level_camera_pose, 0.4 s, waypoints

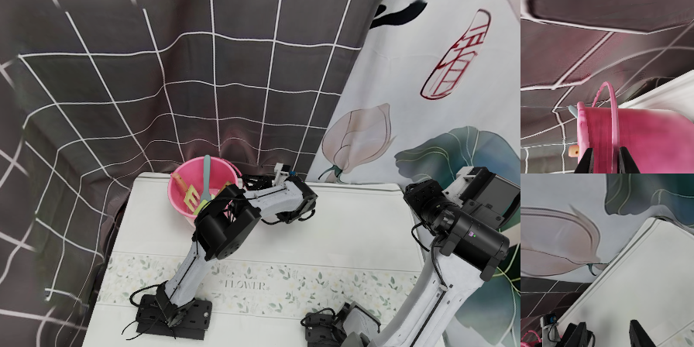R 356 564 307, 9 67 74, 64 53 -56, 34. L -26 764 458, -68 22 70, 21 97 -10, 22. Camera 913, 2 85 53, 100 -2 0
R589641327509567574564553444034 L493691365432522570521597490022

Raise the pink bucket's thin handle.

R589641327509567574564553444035 L492684364435534568563574524023
